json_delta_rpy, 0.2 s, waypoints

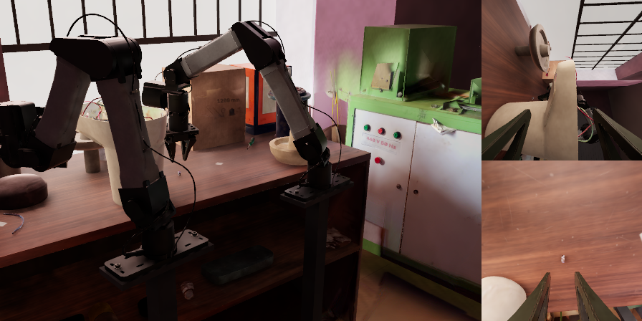R 375 -83 57, 8 -2 -100, -28 -96 0, 36. L 375 247 197, 60 -80 -1, 0 -2 100, 91. Camera -697 708 488, 68 -66 -32, -70 -72 0

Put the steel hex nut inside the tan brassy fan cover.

{"right": {"position": {"x": -1.2, "y": 0.4, "z": -1.8}, "rotation": {"roll": -0.1, "pitch": 0.1, "yaw": -0.1}, "grip": 0.38}, "left": {"position": {"x": 0.0, "y": -0.1, "z": 0.0}, "grip": 1.00}}
